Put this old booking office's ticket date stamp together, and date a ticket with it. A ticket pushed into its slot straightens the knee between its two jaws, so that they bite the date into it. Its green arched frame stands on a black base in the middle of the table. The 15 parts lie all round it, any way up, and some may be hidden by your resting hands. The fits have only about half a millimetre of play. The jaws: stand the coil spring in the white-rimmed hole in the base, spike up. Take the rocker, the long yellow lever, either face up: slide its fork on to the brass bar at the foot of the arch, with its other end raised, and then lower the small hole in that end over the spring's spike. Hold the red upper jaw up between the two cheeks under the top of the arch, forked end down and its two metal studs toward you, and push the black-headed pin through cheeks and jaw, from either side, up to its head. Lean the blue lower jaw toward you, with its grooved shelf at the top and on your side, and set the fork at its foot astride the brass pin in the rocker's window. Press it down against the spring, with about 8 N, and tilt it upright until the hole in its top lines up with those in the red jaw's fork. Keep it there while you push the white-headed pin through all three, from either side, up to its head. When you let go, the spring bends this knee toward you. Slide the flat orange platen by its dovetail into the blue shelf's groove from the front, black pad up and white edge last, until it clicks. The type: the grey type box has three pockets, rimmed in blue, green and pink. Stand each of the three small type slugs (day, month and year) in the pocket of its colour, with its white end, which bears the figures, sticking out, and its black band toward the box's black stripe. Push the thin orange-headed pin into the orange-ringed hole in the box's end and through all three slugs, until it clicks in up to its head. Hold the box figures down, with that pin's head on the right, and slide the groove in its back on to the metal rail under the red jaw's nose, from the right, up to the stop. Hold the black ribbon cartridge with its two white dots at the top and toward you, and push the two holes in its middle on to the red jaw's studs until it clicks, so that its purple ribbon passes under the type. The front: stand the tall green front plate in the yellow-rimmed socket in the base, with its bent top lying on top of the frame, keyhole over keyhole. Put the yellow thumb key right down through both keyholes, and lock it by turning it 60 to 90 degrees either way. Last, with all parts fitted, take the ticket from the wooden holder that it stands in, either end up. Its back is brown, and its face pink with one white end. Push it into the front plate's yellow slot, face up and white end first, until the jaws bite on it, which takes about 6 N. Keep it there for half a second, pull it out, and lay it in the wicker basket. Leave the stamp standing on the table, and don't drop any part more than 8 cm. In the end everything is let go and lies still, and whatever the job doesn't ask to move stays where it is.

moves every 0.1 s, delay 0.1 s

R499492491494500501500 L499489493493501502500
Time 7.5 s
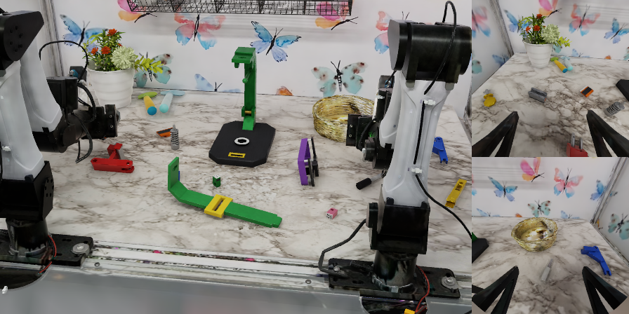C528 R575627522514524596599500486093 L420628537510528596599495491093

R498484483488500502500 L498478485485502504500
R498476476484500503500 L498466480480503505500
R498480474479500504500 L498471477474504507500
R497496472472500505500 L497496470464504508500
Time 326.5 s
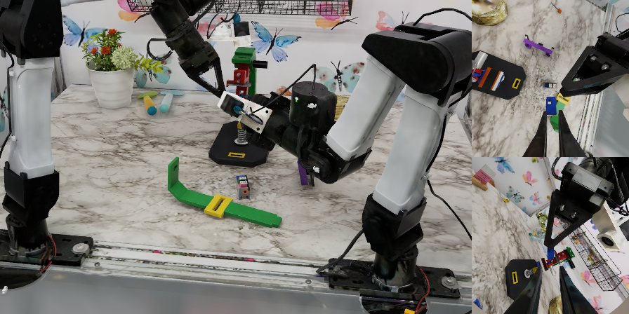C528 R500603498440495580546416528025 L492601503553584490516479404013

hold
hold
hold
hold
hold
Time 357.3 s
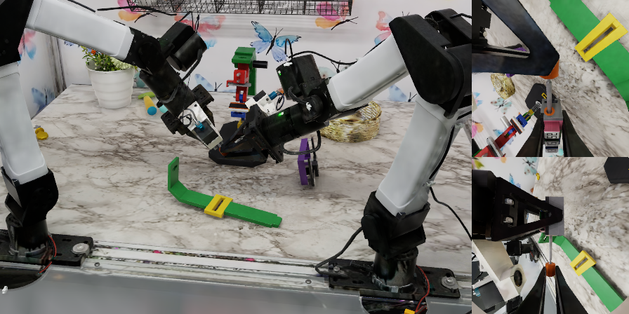C528 R493622483415550519553583520013 L487625501552583522423556469021

R498499508
R498499507
R499499507 L502499498
R498500507 L501499499
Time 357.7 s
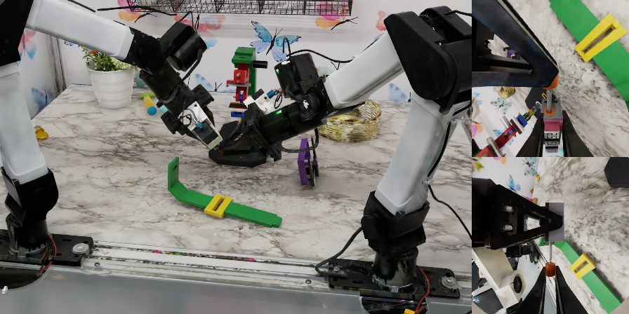C528 R492622485415550519553583520013 L488625500552583521423556469021

R498500508
R498500508
R498500508
R498500507
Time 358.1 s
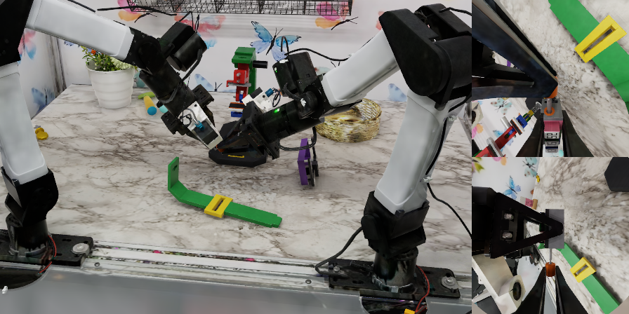C528 R491622487415549519553583520013 L488625500552583521423556469021

R498500507
R499500506
R499500505
R500500505
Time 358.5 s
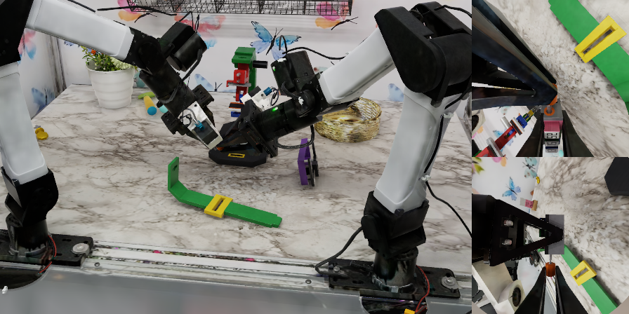C528 R490622488415549519553583520013 L488625500552583521423556469021

R500500505
R500500505
R499500505
R499500504
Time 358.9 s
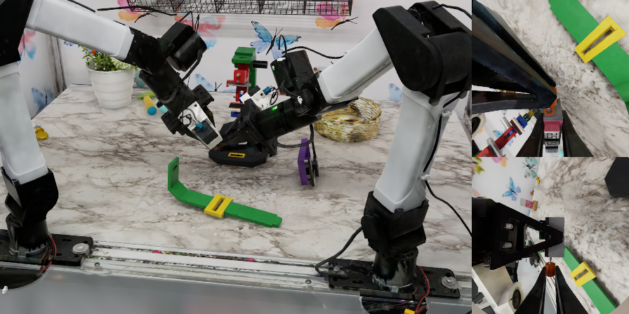C528 R490622489415549518552583520013 L488625500552583521423556469021

R499500504
R500500505
R499500505
R499500505
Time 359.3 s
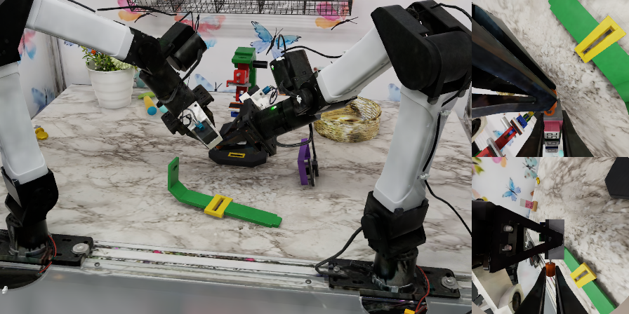C528 R490622490415549518552583520013 L488625500552583521423556469021

R500500505
R500500505
R500500505
R499500505
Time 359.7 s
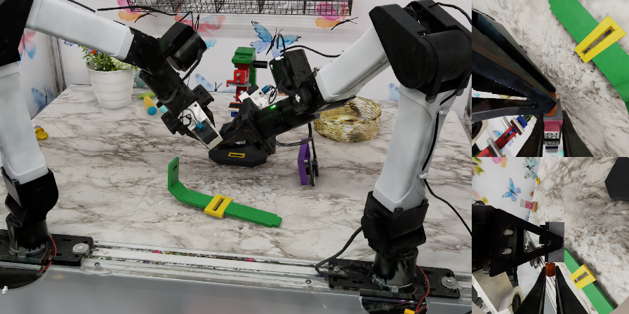C528 R490622490415549518552583520013 L488625500552583521423556469021

R499500505
R500500504
R500500503
R501500502
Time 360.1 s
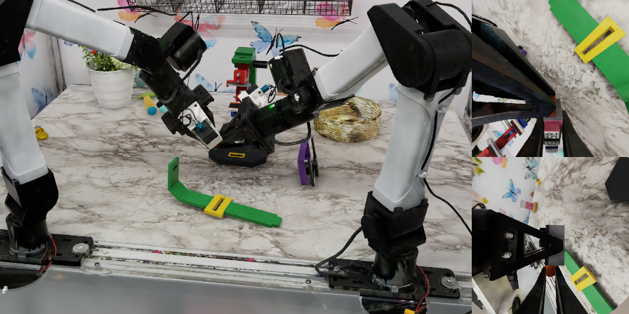C528 R489622491415549519552583520013 L488625500553583520423556469021

R501500502
R501500502
R500500502
R500500502
R500500502
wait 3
R501500501500500499527
R501500501500500500527
R501500500500500500520
R501503497
R504501497
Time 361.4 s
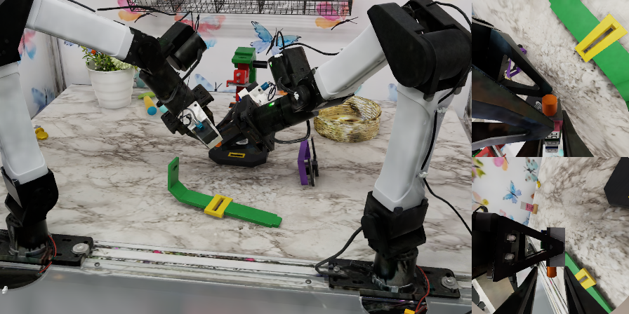C528 R489621492415549520553582521038 L488625500552583521423556469021

R507499496
R515495494
R521491491
R519484482498498499500
R515481473497496500500
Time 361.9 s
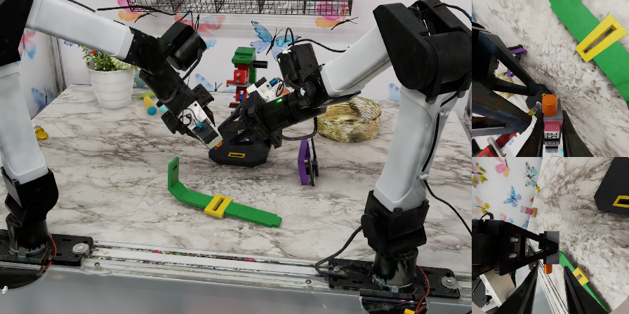C528 R494619494416549524554582521038 L488624500553582521423557469021

R512478464495495500500
R513475461494496500500
R512478464494497499500
R511478462494497499500 L502502499499500503490
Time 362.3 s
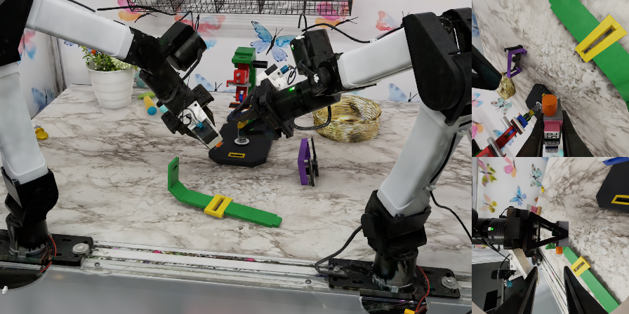C528 R498610488416548524553581523038 L488625500553582521423557469021

R510479460493497499500 L504503499498500507490
R509483461493497499500 L505504499497500508490
R510480460493497499500 L507513497495499513490
R510480459493497499500 L507523495493498518490
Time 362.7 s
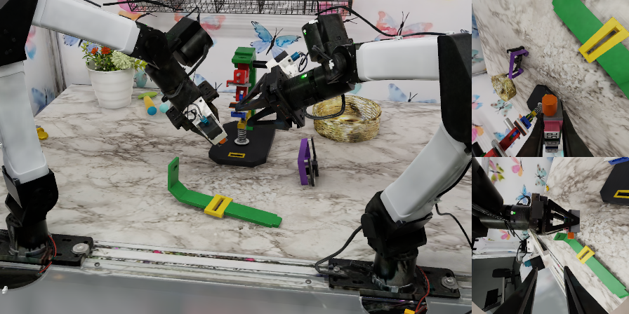C528 R502601480415548524553581524038 L490623501550584519421554469021

R508483461492497499500 L505525496494498518490
R508485462492498499500 L506532495493497522490
R508488464491499498500 L506538494492497525490
R507493469492499498500 L509543494491497527490
